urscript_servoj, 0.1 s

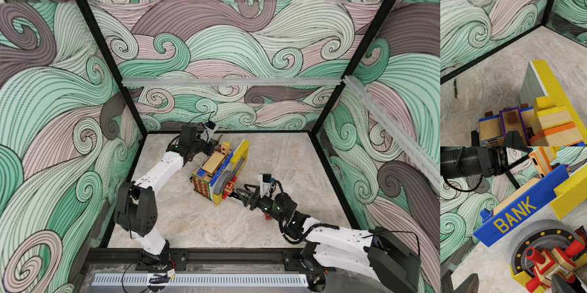R joints 49 63 18 39 1 35, 232 -35 190, 65 75 -11, 57 -59 -57, 63. L joints -18 96 78 -13 27 9, 446 78 245, 58 -67 -46, -72 -69 9, 0. Camera -116 52 876, 65 1 -76, 0 -100 -1
servoj([0.8591, 1.0937, 0.3061, 0.6757, 0.0131, 0.6165]) # right
rq_move(88) # right
servoj([-0.3202, 1.6828, 1.3658, -0.2202, 0.4714, 0.1648]) # left
rq_move(255) # left

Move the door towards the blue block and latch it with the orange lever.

servoj([0.8154, 1.1336, 0.3633, 0.5759, -0.0855, 0.3792]) # right
rq_move(89) # right
servoj([-0.3221, 1.6927, 1.3389, -0.1695, 0.4939, 0.1755]) # left
